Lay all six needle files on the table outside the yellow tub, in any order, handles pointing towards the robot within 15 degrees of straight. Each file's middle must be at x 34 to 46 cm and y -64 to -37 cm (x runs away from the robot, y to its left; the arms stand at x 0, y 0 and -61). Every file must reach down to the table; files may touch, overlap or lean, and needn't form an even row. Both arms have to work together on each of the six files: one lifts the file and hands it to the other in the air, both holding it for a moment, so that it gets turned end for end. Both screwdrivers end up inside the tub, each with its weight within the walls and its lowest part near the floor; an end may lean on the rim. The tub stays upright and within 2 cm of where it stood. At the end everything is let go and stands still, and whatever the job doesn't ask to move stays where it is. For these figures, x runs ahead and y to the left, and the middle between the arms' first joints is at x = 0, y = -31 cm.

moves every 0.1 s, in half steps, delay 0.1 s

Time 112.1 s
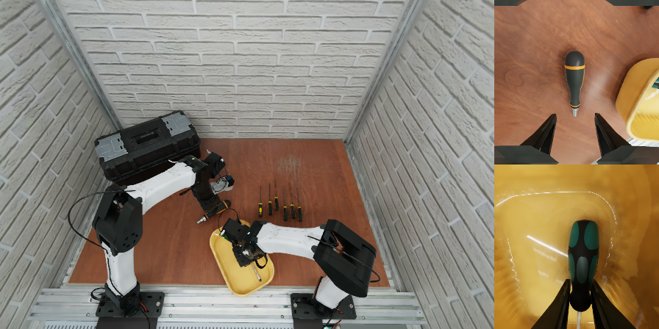C552 R503721313492599513588501547027 L468703354506600503559499419056

R500496504
R499496502
R498496499
R498496499
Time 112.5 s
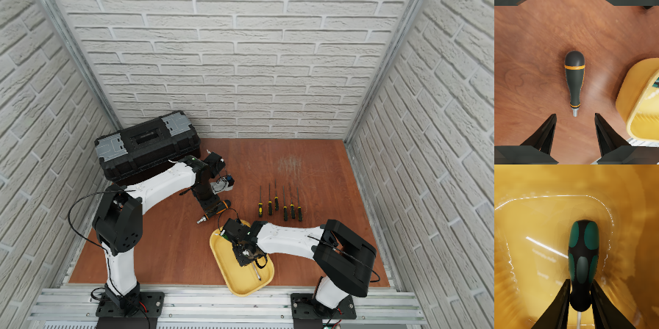C552 R503721313492599515588500547027 L468703354506600503559499419056

R498496499
hold
R499496502
hold
hold
R498496499
R498496499
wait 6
R499500502499500502514
R497498501499500502512
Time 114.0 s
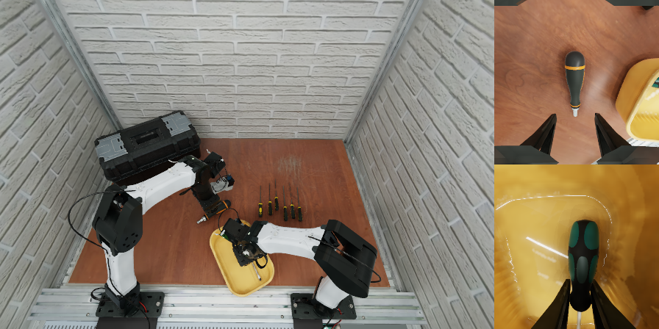C552 R503721313493599515589500547027 L468703354507600503559499419056

R497498501499500502510
hold
hold
hold
